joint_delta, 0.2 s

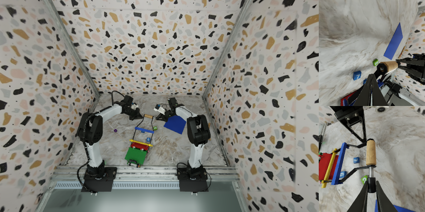R joints 17 112 80 -36 -45 -45, 380 -68 103, 6 75 -66, 95 -25 -19, 18. L joints -20 112 83 -38 35 -37, 389 66 100, 11 -65 -75, 13 -74 66, 4. Camera -133 -52 872, 64 -3 -76, 0 -100 4

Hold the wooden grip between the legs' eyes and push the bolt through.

R525435413622573496482 L500500500500499500499
